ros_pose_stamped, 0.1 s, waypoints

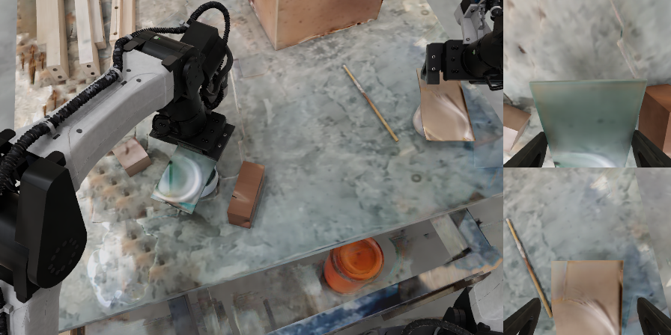R 443 -416 114, 43 -3 -90, -13 -99 -3, 94. L 372 58 84, 6 -4 -100, -51 -86 0, 79. Camera 2 1 718, 45 -5 -89, -13 -99 -2
right_pose: {position: {x: 0.4428, y: -0.4164, z: 0.1138}, orientation: {x: -0.973, y: 0.069, z: -0.219, w: 0.000}}
right_gripper: {position: 0.0936}
left_pose: {position: {x: 0.3725, y: 0.0575, z: 0.0837}, orientation: {x: 0.963, y: -0.266, z: 0.036, w: 0.011}}
left_gripper: {position: 0.0787}

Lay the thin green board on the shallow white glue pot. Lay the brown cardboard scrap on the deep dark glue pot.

right_pose: {position: {x: 0.4346, y: -0.4146, z: 0.1424}, orientation: {x: -0.970, y: 0.151, z: -0.191, w: 0.015}}
right_gripper: {position: 0.0940}
left_pose: {position: {x: 0.3741, y: 0.0562, z: 0.0618}, orientation: {x: 0.964, y: -0.264, z: -0.001, w: 0.001}}
left_gripper: {position: 0.0733}
